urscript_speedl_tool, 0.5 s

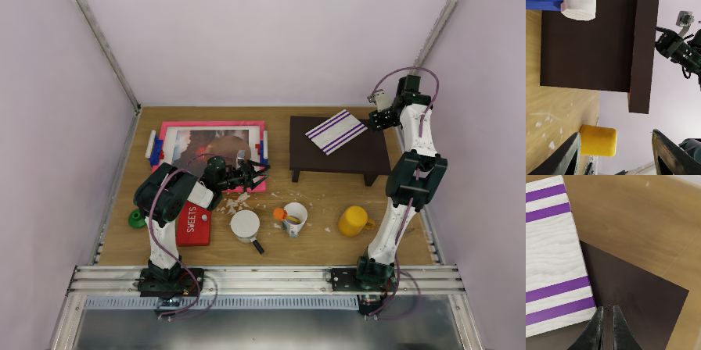R 392 780 680, -18 86 49, 93 -1 36, 0. L 11 840 511, 94 11 33, 9 -99 9, 40. Camera 950, 0 86 51, 100 0 0

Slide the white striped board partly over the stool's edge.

speedl(in_tool([-0.001, -0.002, 0.001, 0.01, -0.01, 0.01]), a=5) # right
rq_move(255) # right
speedl(in_tool([0.000, 0.000, 0.001, 0.01, -0.01, 0.01]), a=5) # left
rq_move(143) # left
